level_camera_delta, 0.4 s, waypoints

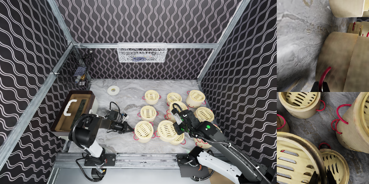R 246 733 299, -25 85 46, 88 0 47, 14. L -47 867 310, 88 48 -6, 48 -88 -1, 7. Camera 895, 0 79 62, 100 0 0

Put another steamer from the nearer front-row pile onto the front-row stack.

R340455536507470507486 L500500500500500500498
